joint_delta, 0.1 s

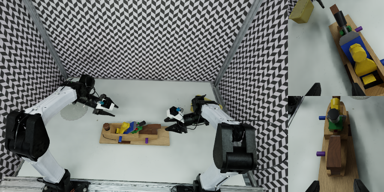R joints -1 94 62 -58 -61 -91, 278 -160 141, -1 87 -50, 100 0 -2, 45. L joints -10 98 80 -58 53 103, 322 109 187, -2 -81 -58, -87 30 -39, 42. Camera -110 -51 817, 65 2 -76, 4 -100 1

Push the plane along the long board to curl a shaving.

done
